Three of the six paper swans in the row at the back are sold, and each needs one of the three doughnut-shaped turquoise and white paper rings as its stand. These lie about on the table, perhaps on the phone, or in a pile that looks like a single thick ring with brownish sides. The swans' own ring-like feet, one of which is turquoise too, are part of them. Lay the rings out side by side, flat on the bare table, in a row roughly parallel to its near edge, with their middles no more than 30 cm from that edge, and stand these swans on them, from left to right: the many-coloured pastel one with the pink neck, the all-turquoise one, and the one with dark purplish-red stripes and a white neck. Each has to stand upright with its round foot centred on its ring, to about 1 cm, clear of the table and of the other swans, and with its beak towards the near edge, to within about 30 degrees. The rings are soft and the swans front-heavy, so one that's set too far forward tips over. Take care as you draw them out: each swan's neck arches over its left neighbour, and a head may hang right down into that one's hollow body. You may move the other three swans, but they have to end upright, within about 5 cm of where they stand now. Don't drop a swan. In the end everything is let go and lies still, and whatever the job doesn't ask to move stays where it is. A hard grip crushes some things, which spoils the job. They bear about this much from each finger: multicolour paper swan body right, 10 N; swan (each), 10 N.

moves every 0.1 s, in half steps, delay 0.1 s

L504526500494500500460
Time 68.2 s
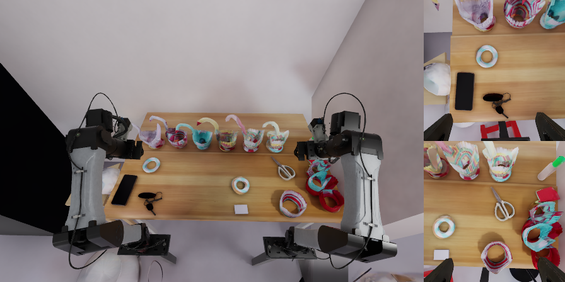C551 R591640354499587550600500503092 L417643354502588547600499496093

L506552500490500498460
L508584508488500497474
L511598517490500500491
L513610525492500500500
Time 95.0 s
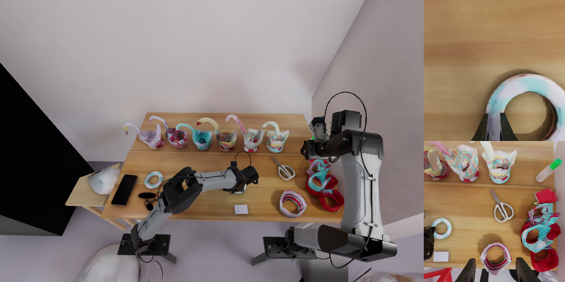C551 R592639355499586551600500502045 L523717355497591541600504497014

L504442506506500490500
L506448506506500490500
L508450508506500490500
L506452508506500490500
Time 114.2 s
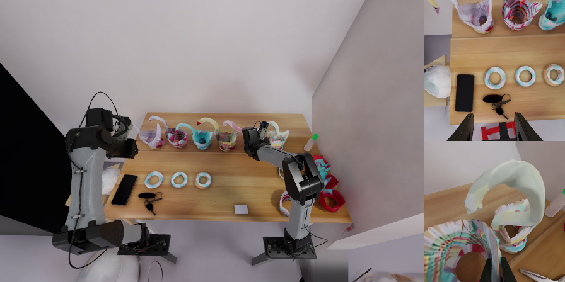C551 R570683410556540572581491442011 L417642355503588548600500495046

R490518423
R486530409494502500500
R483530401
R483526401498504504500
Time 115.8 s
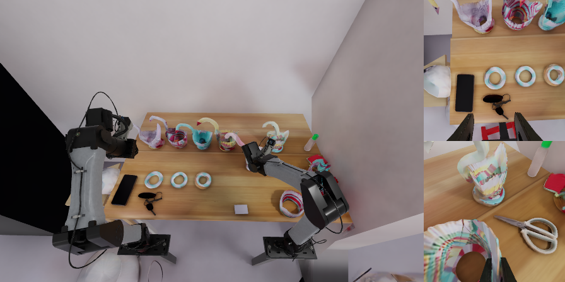C551 R569688381551559562579497439011 L417642355503588548600500495046

R498536500489500511500
R500534498492500508500
R504530498492502506500
R506528498492502504500
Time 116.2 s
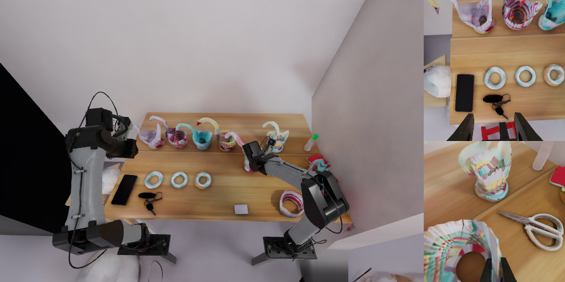C551 R568689381547563562580500440011 L417642355503588548600500495046

R508528498494504502500
R508526498494504502500
R506526498494502502500
R504522498494502500500
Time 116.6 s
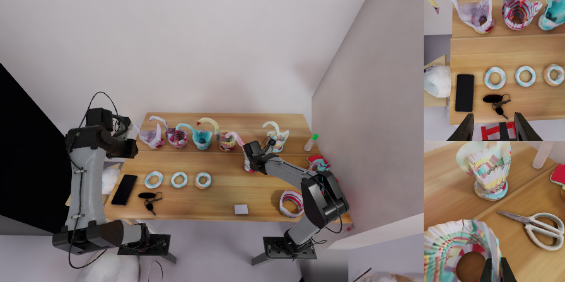C551 R568690381547564561579500439011 L417642355503588548600500495046

R502518498
R500510498
R500504498
hold
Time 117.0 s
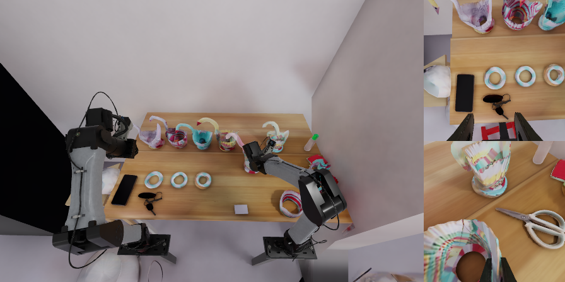C551 R568693381547565559579499438011 L417642355503588548600500495046

hold
R500502498500500500525 L526510497500506498491
R500502498500500500525 L552520493500512498491
R492478502504498502513 L588530492502518496495
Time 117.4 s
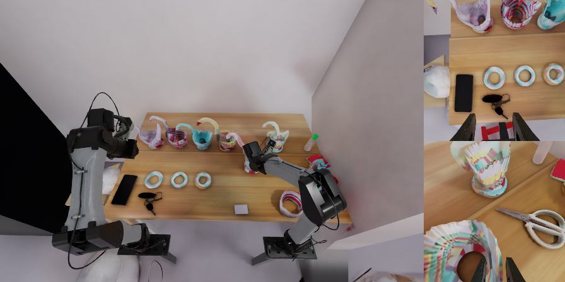C551 R568693381547565559578499438029 L420643355504588548600499492040

R484454507508496504500 L608536495506520496500
R482438505510496504500 L622540502508518496500
R480426505512498505500 L626544504508516496500
R474420499510496504500 L626546510510510494500
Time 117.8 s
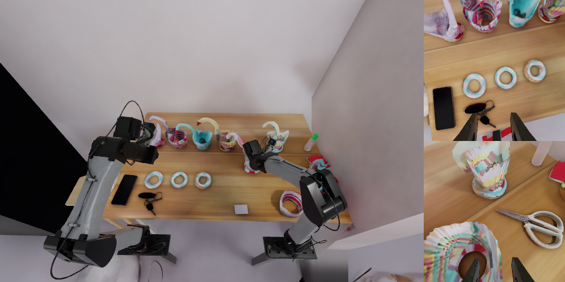C551 R568690381547565559578499438036 L441649355515585551597498474038

R470416499510496504500 L624546512512508495500
R478410493508492504500 L619544516512506495500
R489404485508488504500 L619544518512506495500
R517398471504480506500 L621550522510506496500
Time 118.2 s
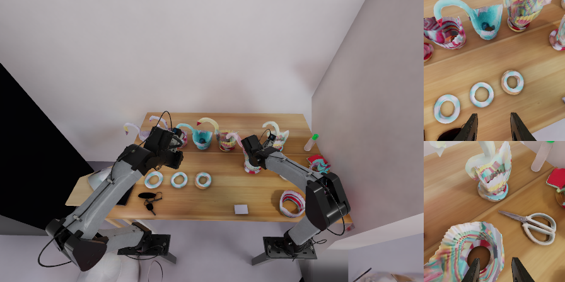C551 R565680380546566560580499439036 L465654357526578557592497462038

R536396460500472508500 L623558520508508498500
R560384455496460508500 L627556522510510496500
R576378454494452508500 L627554522512510497500
R576378454488442503500 L631552524512510497500
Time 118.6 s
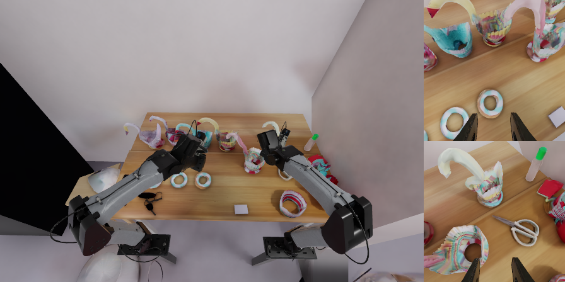C551 R575664373538568563584503446036 L489661361536571560588495453038

R566378455486432501500 L633554525510510498500
R548392456482426499500 L635552529510510496500
R534402460480422497500 L641536533512508493500
R501434448472418501500 L646514537517508489500
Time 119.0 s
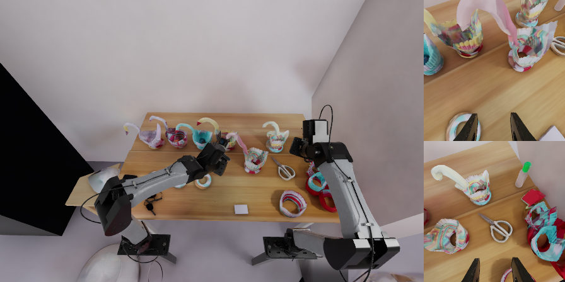C551 R593645364523576560593501463036 L513672364543567560583496445038

R479466443466416504500 L650508537517508487500
R466490466478432505500 L650514539517510487500
R470488497496452504500 L650522539515510487500
R474490505504470504500 L640526539515510489500
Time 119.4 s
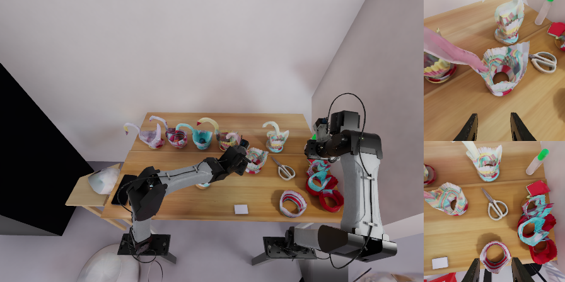C551 R594640354506587549600498491036 L538677369552559562579494439038

R482490503504482504500 L634526537515508489500
R486492501504488504500 L608520533512508491500
R488494501504490502500 L587516530512506491500
R490496502502492502500 L551504523510504494500
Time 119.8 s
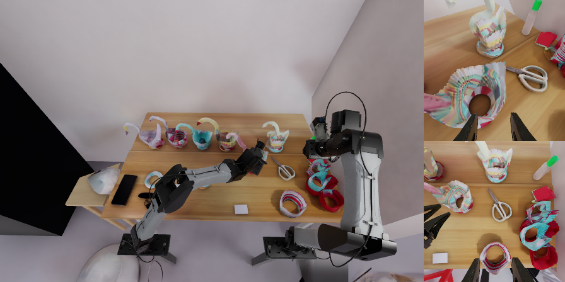C551 R593639355501587550600499499036 L557684374559552562576492435038

R494496500 L529494515508502496500
R496496500 L520488509506502498500
L518486509506502498500
L518490507
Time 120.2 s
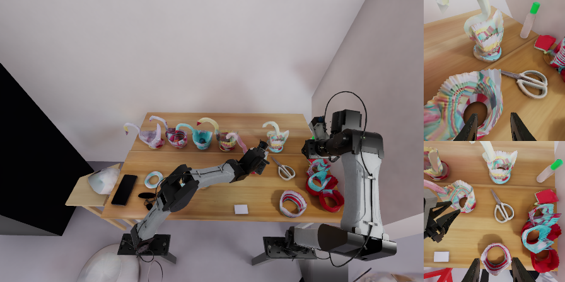C551 R592639355499586551600500503036 L560684375560550563575492435038

L516496507
L512498505
L506502502
hold
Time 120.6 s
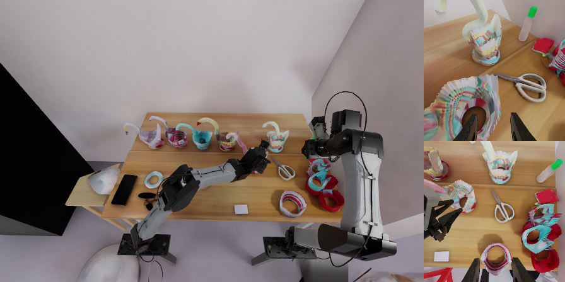C551 R591639355499586551600500503036 L562683376561549563575492434038

hold
hold
hold
hold
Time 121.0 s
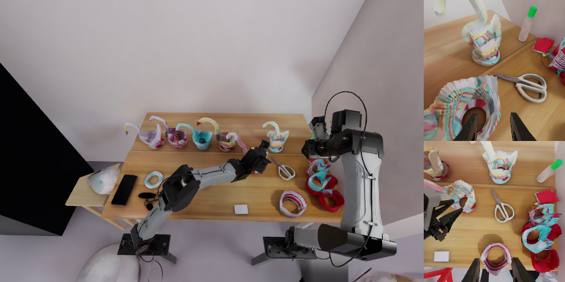C551 R591639355499586551600500503036 L562683376560549563575493434038

hold
L504510500
L506518502498502502500
L514526507
L517528511500504500500
L519530515
L519530517
